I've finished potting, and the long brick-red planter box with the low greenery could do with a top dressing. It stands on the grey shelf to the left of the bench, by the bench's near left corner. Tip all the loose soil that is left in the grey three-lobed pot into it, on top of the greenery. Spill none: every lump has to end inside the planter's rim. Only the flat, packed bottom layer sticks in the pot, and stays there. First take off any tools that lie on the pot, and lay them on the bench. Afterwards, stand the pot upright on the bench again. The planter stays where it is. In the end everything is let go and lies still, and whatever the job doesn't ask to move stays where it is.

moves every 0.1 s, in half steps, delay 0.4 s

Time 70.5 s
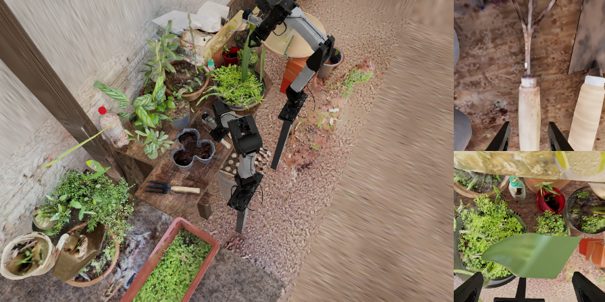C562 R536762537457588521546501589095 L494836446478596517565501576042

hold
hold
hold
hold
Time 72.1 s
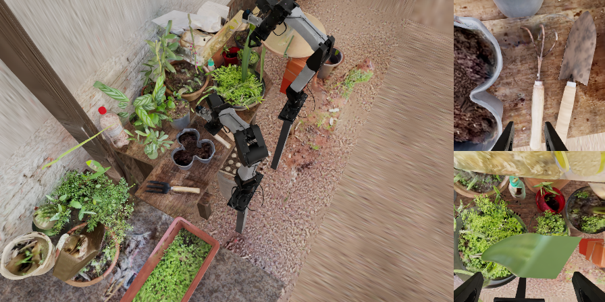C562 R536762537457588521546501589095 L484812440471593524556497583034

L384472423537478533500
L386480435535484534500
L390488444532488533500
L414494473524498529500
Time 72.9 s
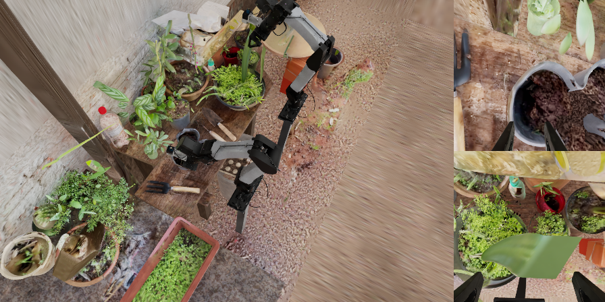C562 R536762537457588521546501589095 L455818401449582526521483596033

L483478511505504513500
L487482510504502511500
L488482509504502509500
L490484508503502507500
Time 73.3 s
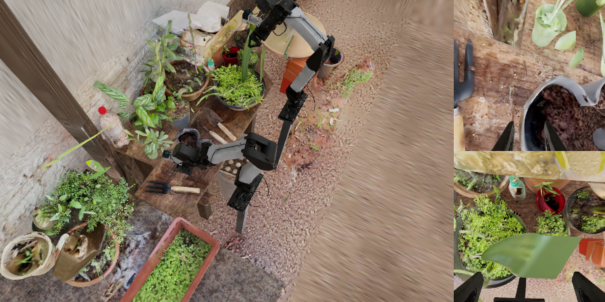C562 R536762537457588521546501589095 L451819402446579530524480595033

L494486507502502506500
L496490506
L497490503
L499492503
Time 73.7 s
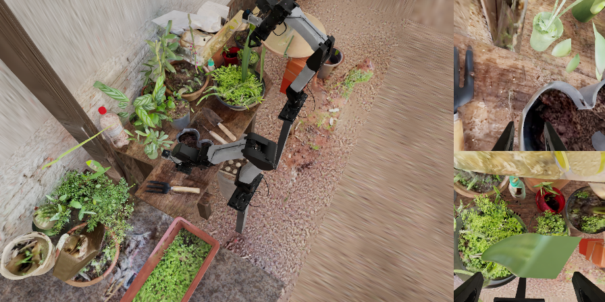C562 R536762537457588521546501589095 L450818402444577531525480595033

L498494501
L498496501
hold
hold
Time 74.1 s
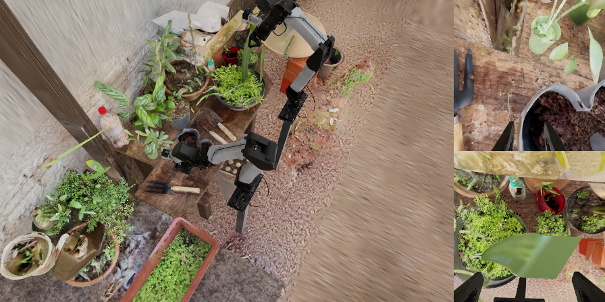C562 R536762537457588521546501589095 L450817403443576532525480595033

L500514500
L502528499
L504548499500502500500
L507566497
L506564498
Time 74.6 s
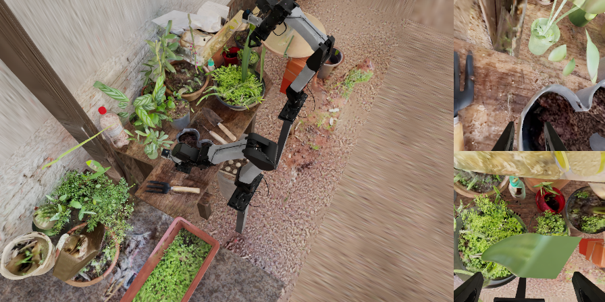C562 R536762537457588521546501589095 L450817403443576532526480595033

L502548499
L496526501
L496514500
L498512501500502500468
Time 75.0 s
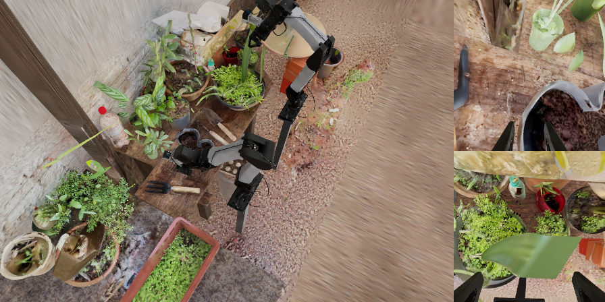C562 R536762537457588521546501589095 L451824403444576532526480594033

L504514499499502498468
L506516498500502496488
L506514500500502496494
L506514500500500496494
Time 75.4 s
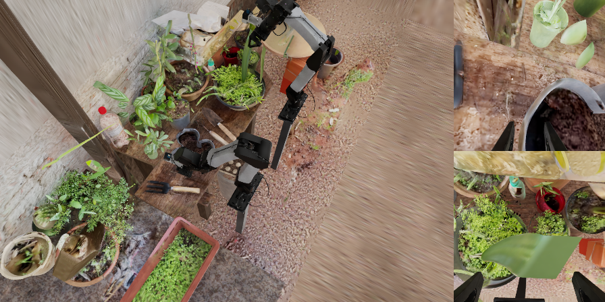C562 R536762537457588521546501589095 L450826403442574533527480594014

L506514500500500496494
L506496500
L506478500
L520450492
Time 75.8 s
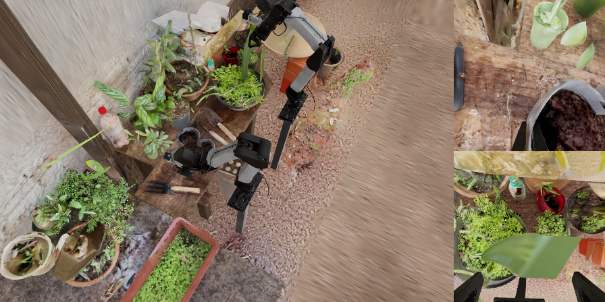C562 R536762537457588521546501589095 L450826403442574533528480594008

L536422482
L544408476
L537396479506500504494
L514410492507500508494
L500430504510500509494
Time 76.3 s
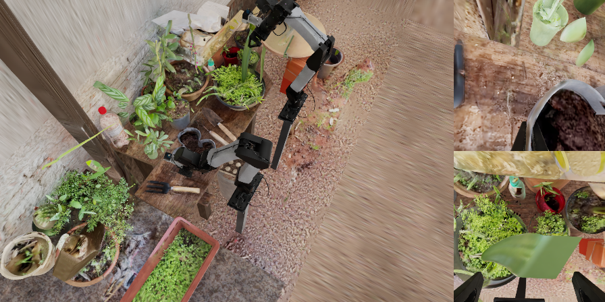C562 R536762537457588521546501589095 L454825401446578531528482594008

L491446514512502508494
L487450516513500510494
L481444516514500514494
L477442518515500516494
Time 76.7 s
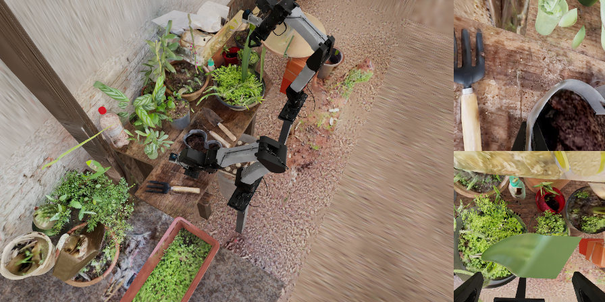C562 R536762537457588521546501589095 L460818396447580528527484595008

L477444518515500516494
L480458514511500513494
L488478509509498505494
L495494504
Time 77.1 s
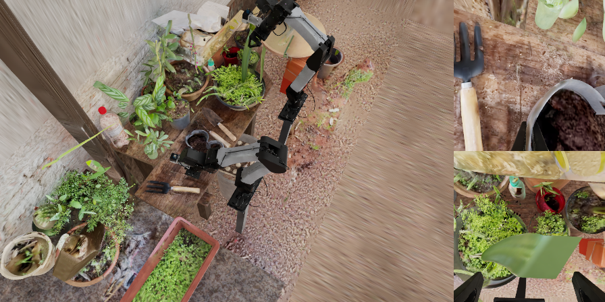C562 R536762537457588521546501589095 L460817397448580529527484595008

L496498500
L496498500
L496498500
L496498500
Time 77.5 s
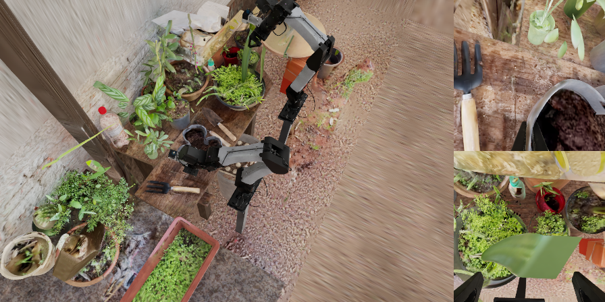C562 R536762537457588521546501589095 L459812399445576533528480594008

L496498500
L496498500
hold
hold
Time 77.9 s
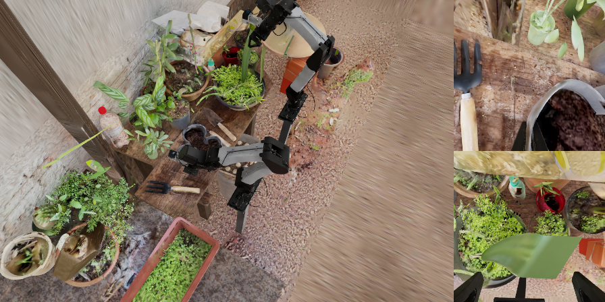C562 R536762537457588521546501589095 L458812399444576533527479594008

hold
hold
hold
hold
hold
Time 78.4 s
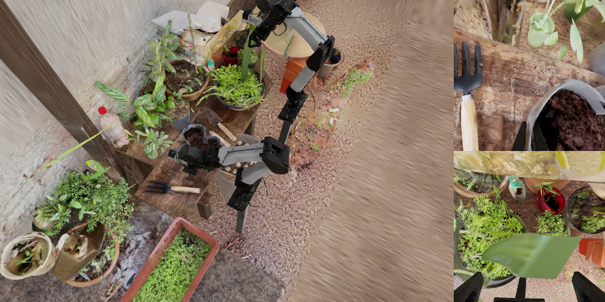C562 R536762537457588521546501589095 L458811399444576533527479594008

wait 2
L506488489498496501494
L511472479498492501494
L524436452498482501494
L538404427496474500494
L539388403495468498494
L539392392494466491494
L542418383496464484494
L547436385498466479494
L559458382499460477494
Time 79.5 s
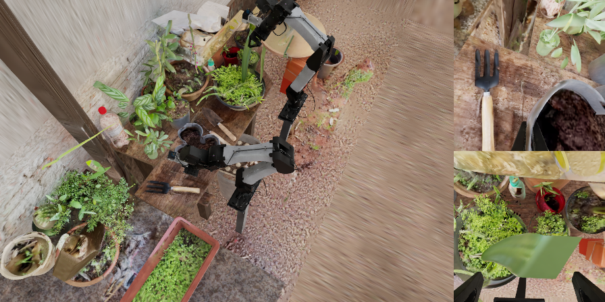C562 R536762537457588521546501589095 L458795389435572525516481597008

L566468382500456478494
L576480380499448481494
L577486380499444481494
L576492376497440482494
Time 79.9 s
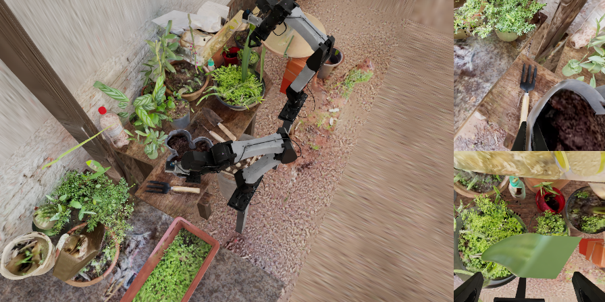C562 R536762537457588521546501589095 L460777365431572503488484598008

L576492369495436483494
L578492364493434481494
L578486360490432480494
L576480359486432480494
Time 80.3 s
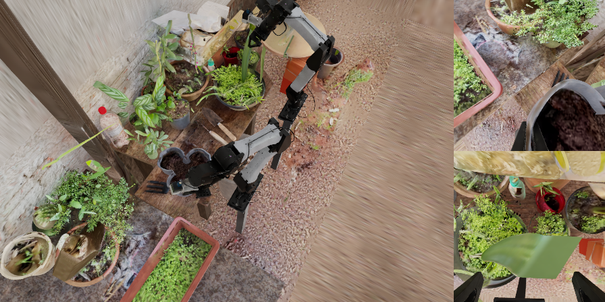C562 R536762537457588521546501589095 L470769342436574479456487589008

L576476359480432478494
L575472361475436475494
L574462359470440473494
L572454360464444469494
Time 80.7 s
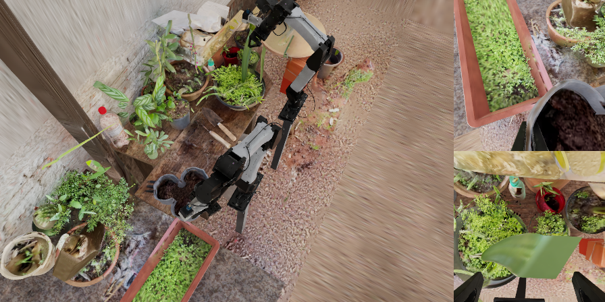C562 R536762537457588521546501589095 L480765319452575455428495569008

L572446360461446466494
L575440363457448461494
L578436364455448457494
L576434376455452457494
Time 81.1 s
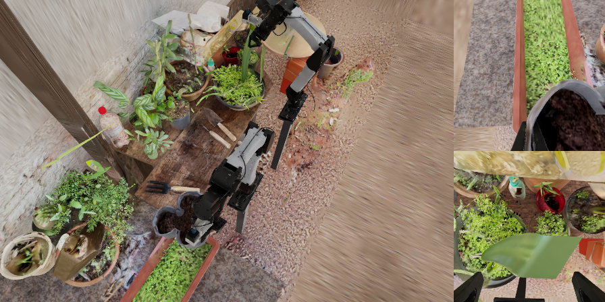C562 R536762537457588521546501589095 L489761298476575438412510546008

L574434387456456459494
L566440416463464465494
L558444441469470471494
L545450467477476479494
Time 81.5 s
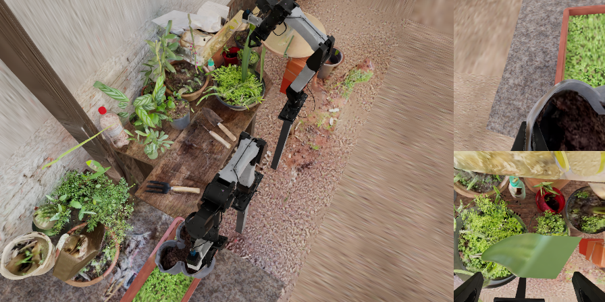C562 R536762537457588521546501589095 L495756278501566425408530524008

L536456482481482484494
L532462489482486488494
L529468493485486489494
L529470493487486488494
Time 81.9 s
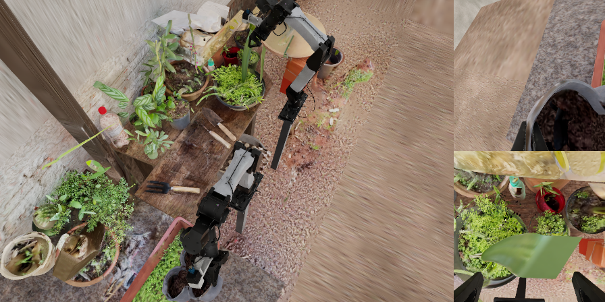C562 R536762537457588521546501589095 L499753268516557420410541511008

L530472495487486488494
L528474495487488490494
L522478496488490492494
L517484500493492494494
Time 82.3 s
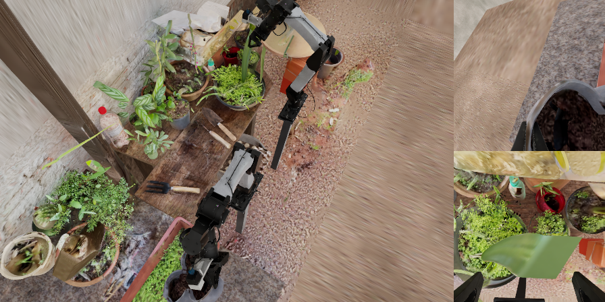C562 R536762537457588521546501589095 L500751267518555419410543510008

L514490503497494497494
L509496505
L504498505
L502500506
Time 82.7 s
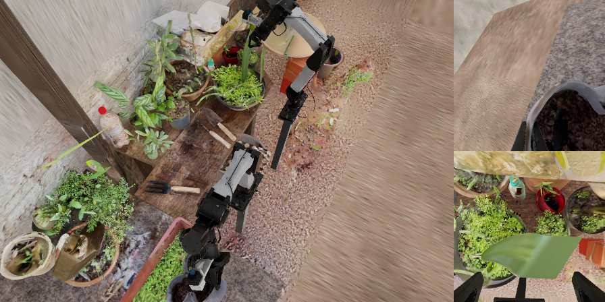C562 R536762537457588521546501589095 L502748266523550417411546504008

L500500506
L500500506
L500500504
L500500504
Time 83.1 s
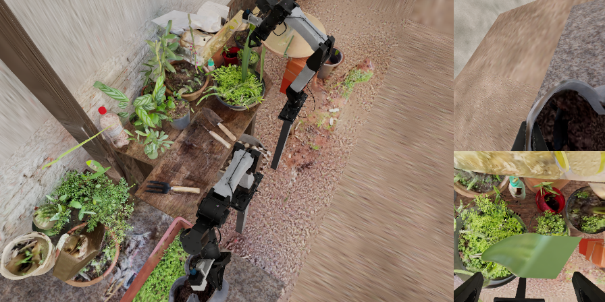C562 R536762537457588521546501589095 L503748266525550417412547502008

L500500504
L500500504
L500500504
hold
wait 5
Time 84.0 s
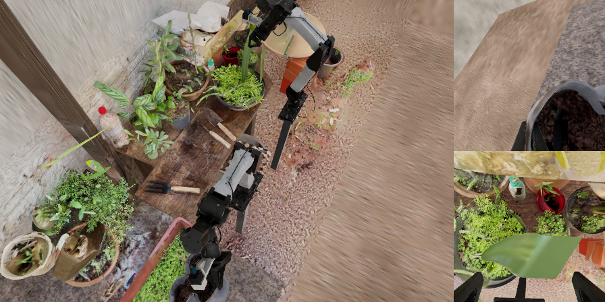C562 R536762537457588521546501589095 L503748266525550417412547502008

L487496494495502493494
L474490489490502485494
L454482481482504471494
L434476474475504458494
L423480472470506450494
L423486472470504445494
L428496475469502443494
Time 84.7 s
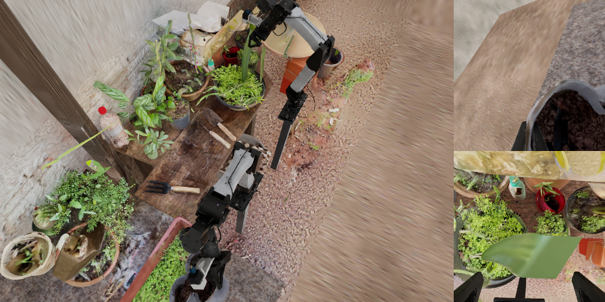C562 R536762537457588521546501589095 L502746266526547416414551502008

L429492478469502443494
L435492482470500450494
L441488487470500456494
L445488491472500462494
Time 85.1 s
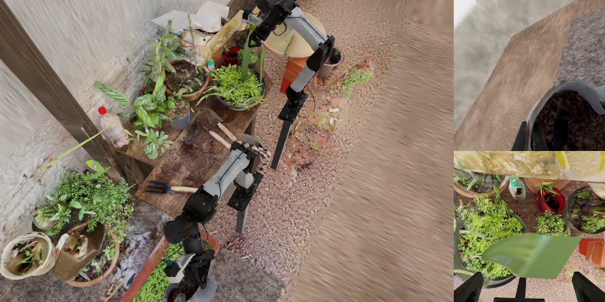C562 R536762537457588521546501589095 L489744266527529408427569501008

L445490496473500463494
L440492500475502465494
L436496501475504465494
L433498505478508466494
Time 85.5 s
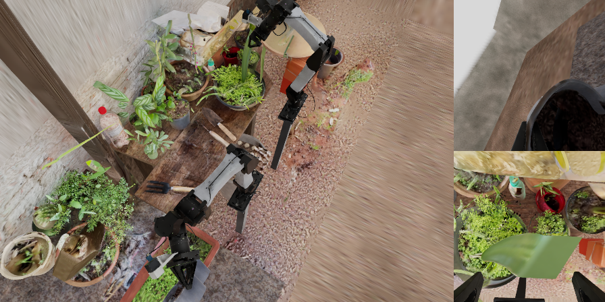C562 R536762537457588521546501589095 L479743265526511404443582494008

L434500507478510466494
L433502511478512466494
L432506512477514464494
L429510515477516464494
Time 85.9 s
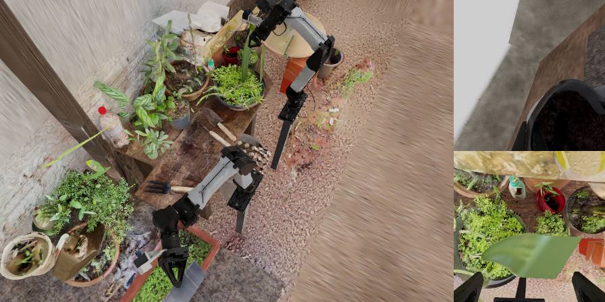C562 R536762537457588521546501589095 L472741266525496403455588485008

L425514517477520462494
L421516518476524460494
L417518519476526460494
L416522522473528459494
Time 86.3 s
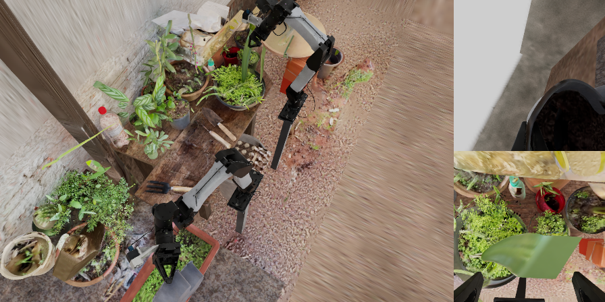C562 R536762537457588521546501589095 L466740269521483404465591477007

L415530525474528456494
L415538525474530456494
L416542526475530454494
L421542522479528457494
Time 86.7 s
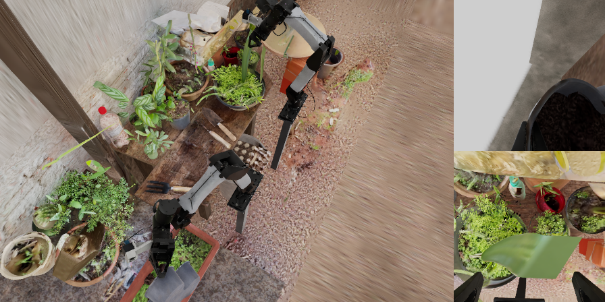C562 R536762537457588521546501589095 L460739273513471405471590468007

L424544521481524458494
L434546513488520464494
L440548506493516466494
L444550500498512468494
